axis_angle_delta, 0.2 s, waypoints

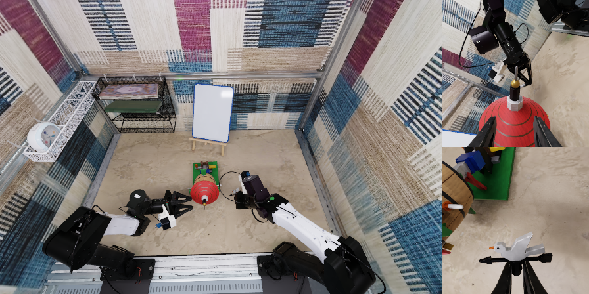R 245 -138 99, 45 41 -79, 21 -91 -35, 9. L 200 61 164, 6 -100 1, -46 -3 -89, 41. Camera -107 -65 902, 62 -1 -78, -2 -100 -1

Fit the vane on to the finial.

right position: -0.5 1.5 2.5; rotation: 0.18 -0.62 0.77 25.0; gripper: 0.0
left position: 0.0 -0.1 0.1; rotation: 0.58 0.79 -0.21 0.5; gripper: 4.2
